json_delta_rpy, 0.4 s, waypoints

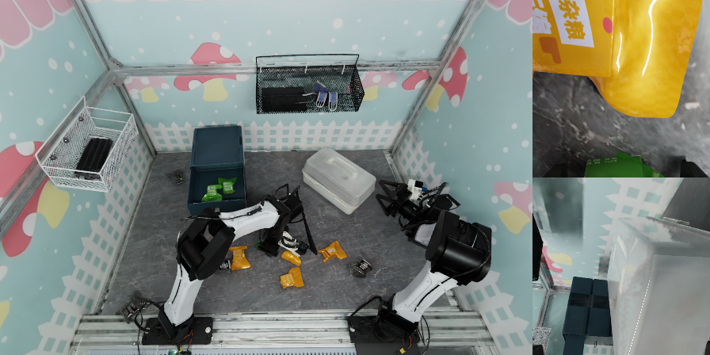R 413 -373 143, 81 58 -9, 4 -21 -98, 90. L 259 17 19, -1 2 -100, -90 44 1, 65. Camera -119 45 883, 63 0 -78, -1 -100 0

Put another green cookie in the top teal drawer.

{"right": {"position": {"x": 0.0, "y": 0.0, "z": -0.2}, "rotation": {"roll": -0.1, "pitch": 0.0, "yaw": 0.1}, "grip": 0.98}, "left": {"position": {"x": 0.1, "y": 0.0, "z": -2.0}, "rotation": {"roll": -0.3, "pitch": 0.0, "yaw": 0.1}}}
